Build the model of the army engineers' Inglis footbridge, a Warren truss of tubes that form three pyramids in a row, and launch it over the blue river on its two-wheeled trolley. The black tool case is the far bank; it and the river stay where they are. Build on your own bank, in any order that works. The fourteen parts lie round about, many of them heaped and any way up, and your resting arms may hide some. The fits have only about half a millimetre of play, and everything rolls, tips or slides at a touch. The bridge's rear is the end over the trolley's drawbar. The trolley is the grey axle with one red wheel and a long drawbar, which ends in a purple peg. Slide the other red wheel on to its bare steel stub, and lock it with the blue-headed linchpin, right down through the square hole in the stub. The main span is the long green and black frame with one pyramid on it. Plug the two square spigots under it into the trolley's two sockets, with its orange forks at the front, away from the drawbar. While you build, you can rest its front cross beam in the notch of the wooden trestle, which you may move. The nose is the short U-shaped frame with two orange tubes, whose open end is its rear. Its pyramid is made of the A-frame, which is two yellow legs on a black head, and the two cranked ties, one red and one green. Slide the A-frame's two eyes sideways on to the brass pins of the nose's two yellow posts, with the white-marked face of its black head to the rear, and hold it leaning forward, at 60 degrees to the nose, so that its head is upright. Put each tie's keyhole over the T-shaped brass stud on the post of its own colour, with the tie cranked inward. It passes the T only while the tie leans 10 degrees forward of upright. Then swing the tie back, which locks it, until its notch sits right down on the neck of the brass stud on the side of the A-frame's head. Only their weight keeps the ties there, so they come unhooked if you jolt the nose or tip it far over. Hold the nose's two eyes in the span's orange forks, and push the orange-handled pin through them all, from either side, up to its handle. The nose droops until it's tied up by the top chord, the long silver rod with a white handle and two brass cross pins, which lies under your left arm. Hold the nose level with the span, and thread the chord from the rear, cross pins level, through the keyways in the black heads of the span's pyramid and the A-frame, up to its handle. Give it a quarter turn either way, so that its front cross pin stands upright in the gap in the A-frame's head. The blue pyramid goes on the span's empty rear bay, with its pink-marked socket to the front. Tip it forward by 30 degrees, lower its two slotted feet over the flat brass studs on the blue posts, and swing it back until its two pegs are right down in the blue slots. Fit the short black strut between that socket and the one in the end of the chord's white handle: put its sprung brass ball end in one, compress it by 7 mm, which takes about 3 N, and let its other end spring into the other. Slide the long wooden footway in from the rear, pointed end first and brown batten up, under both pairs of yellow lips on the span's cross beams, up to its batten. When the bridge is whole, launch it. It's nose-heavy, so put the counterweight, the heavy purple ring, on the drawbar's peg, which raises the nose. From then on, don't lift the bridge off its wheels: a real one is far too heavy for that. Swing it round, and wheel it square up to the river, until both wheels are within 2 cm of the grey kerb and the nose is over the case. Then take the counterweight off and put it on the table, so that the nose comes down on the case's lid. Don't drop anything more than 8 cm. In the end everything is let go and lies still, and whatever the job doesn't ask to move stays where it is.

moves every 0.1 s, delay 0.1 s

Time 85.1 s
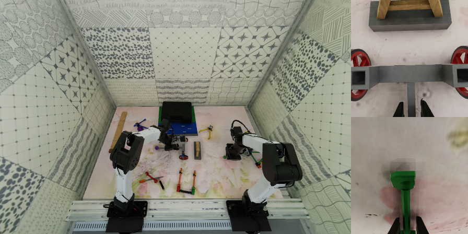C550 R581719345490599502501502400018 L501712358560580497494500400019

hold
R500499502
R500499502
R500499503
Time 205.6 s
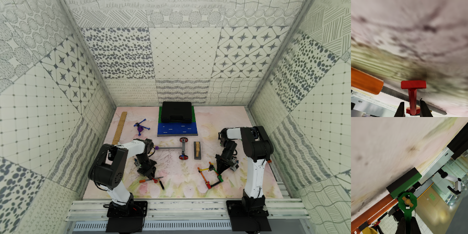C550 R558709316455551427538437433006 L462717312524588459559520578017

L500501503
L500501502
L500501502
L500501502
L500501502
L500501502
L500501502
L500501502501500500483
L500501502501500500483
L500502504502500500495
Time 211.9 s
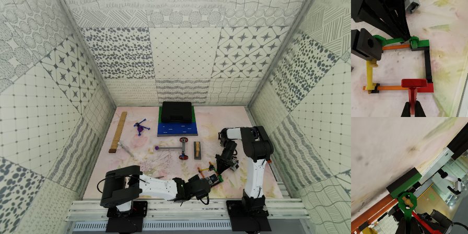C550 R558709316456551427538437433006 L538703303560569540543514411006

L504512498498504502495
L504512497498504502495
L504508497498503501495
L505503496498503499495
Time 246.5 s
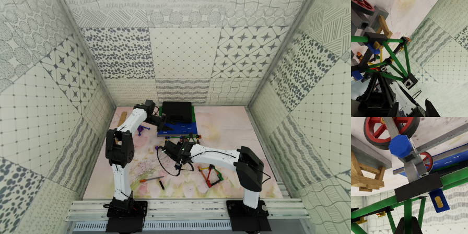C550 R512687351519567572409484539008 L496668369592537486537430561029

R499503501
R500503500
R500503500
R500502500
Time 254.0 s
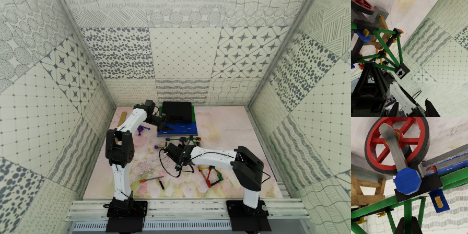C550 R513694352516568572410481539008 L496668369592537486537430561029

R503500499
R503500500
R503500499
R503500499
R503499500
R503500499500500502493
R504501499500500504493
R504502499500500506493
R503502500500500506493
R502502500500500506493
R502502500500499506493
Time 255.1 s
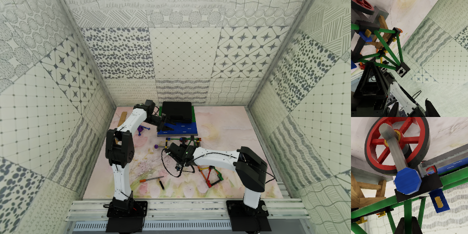C550 R514694352513568572411475539008 L496668369592537486537430561029

R502502500500499505493
R502502500
R501501500
hold
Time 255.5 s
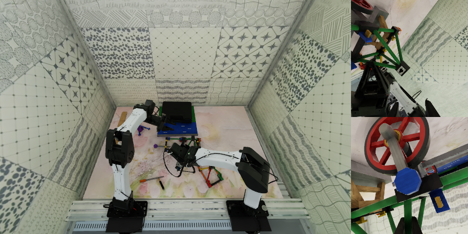C550 R514695352510568572412472538008 L496668369592537486537430561029

R502501500
R502501500
R502501500
R502501500
R502501500500500500518
R502501500500500501518
R502500500500500500515
R497495501
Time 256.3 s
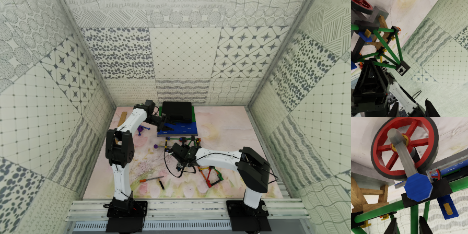C550 R515697352511570571412474539025 L496668369592537486537430561029

R495492501
R496492501
R497492502
R497493503
R498493503
R498493503
R498494502
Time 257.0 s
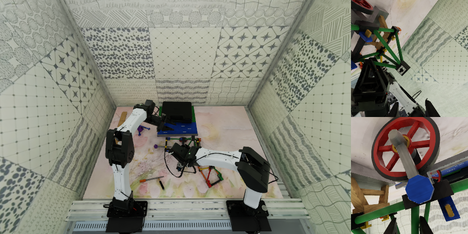C550 R515696352511570571412473539025 L496668369592537486537430561029

R499495501
R500496501
R500498500
hold
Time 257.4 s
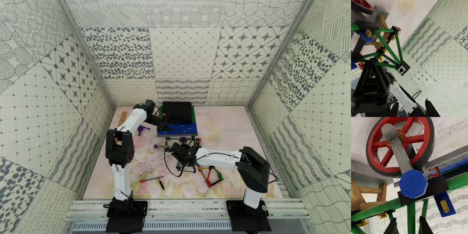C550 R515696352511569572412473539025 L496668369592537486537430561029

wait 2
L486504501502497503500
L473509503504494507500
L449521503502488514500
L431527501500484520500
L419527500500484527500
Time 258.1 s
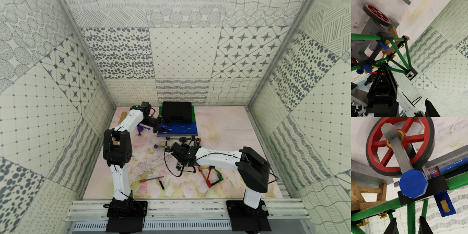C550 R515695352511569572412473539025 L484675371589546494537435567029

L416529500500487532500
L415532497496491536505
L414535493492494538505
L412535493490498539505
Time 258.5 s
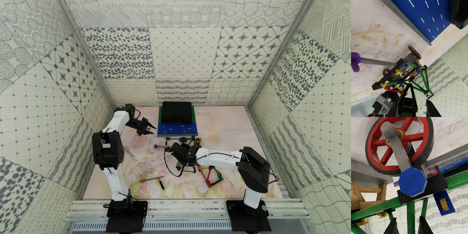C550 R515695352510569572412472539025 L458684373571571506545449573033

L410539493486501539500
L409544490482503538500
L408544487479505536500
L410539484479506532500
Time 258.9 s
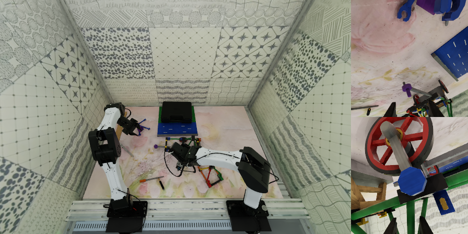C550 R515695352510569572412472539025 L431696376542591498558476578035

L412535484479506529500
L422528482481504523500
L433523482482503519500
L454514482486503513500
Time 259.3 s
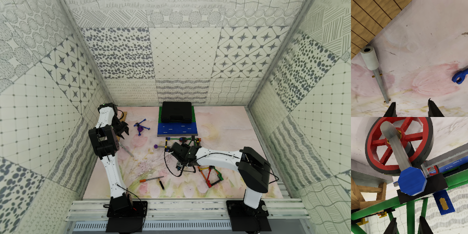C550 R515695352510569572412472539025 L407707376519597484562501579035

L470507484488502509500
L485501484491502505500
L492499487493502503500
L495499487494501502500
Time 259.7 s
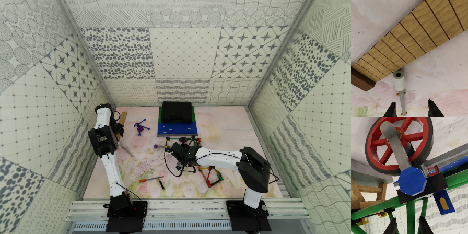C550 R515695352510569572412472539025 L400709375513597479563509578035

L495499488494500502500
L496499489495500501500
L496499489495500501500
L496500492496500501500
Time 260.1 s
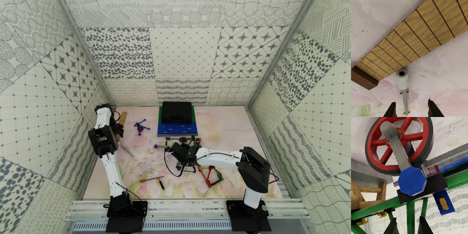C550 R515695352510569572412472539025 L400709373512596477563511577035

L497500494497500501500
L499500495
L501500496
L501500497
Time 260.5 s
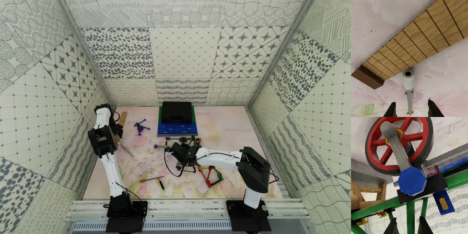C550 R515695352510569572412472539025 L399709372511596475563513577035

L502500497
L502500497
L502500497
L502500497
L502500497
L502500497
L502500497
L502500497
L502500498
L501500498
L501500498
L501499498
L501500498
L501499498
L504507496499500500495
L506512494498499500495
L505512497
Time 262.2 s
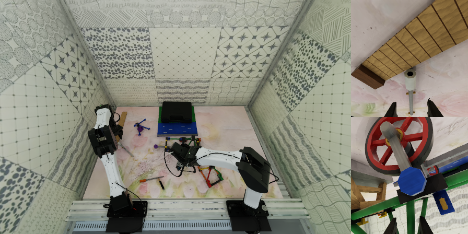C550 R515695352510569572412472539025 L400712368513594469563516576031

L500508507505499503500
L497506513509499504500
L495507516510499505500
L493503522513499506500
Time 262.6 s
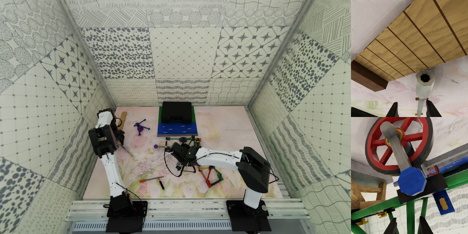C550 R515695352510569572412472539025 L402716363516591461563521574031

L492501526515499507500
L492501525515499507500
L492502525514499506500
L492502525514499506500
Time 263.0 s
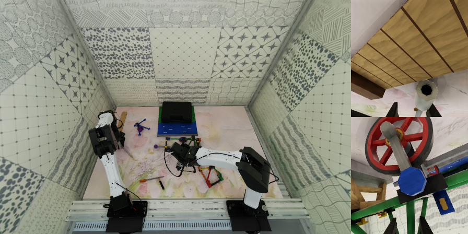C550 R515695352510569572412472539025 L403718362516591462563520575031

L492501525514499506500
L492501526514500506500
L492501526513500506500
L492501526513500506500
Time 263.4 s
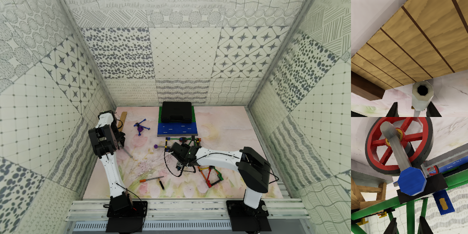C550 R515695352510569572412472539025 L403718362516591462563520575031

L492501525513499506500
L492501525513499506500
L491501525513499506500
L492501524512500506500
L493501519510500504500
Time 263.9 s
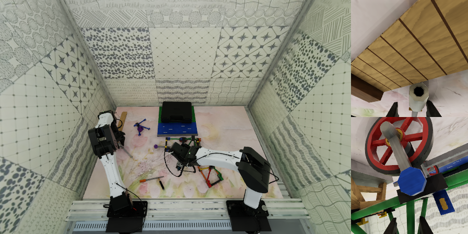C550 R515695352510569572412472539025 L401718365514594467562518576031

L496501514507500503500
L498501508504500502500
L499500503
hold
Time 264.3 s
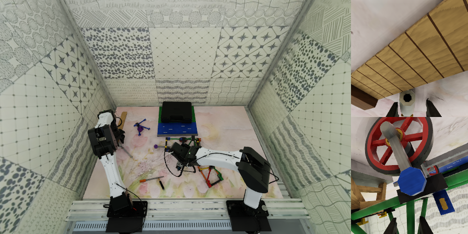C550 R515695352510569572412472539025 L400718369511596474561515578031

hold
hold
L501500499499500499469
L501500499499500499469
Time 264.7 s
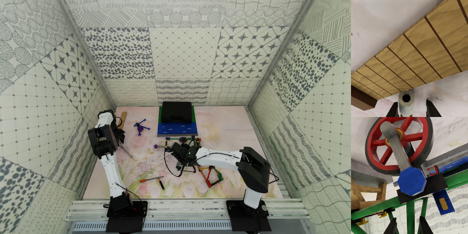C550 R515695352510569572412472539025 L400718369510596474562515577015

L501500499499500499486
L501500499499500499486
L501500499499500499486
hold
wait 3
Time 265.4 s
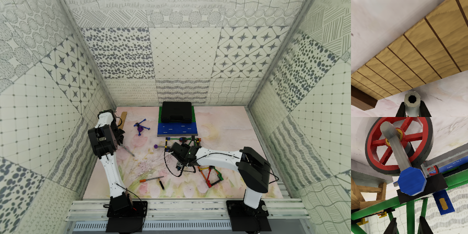C550 R515695352510569572412472539025 L400718369510596474562514577015

L501501498
L501501498
L501502498
L501502499
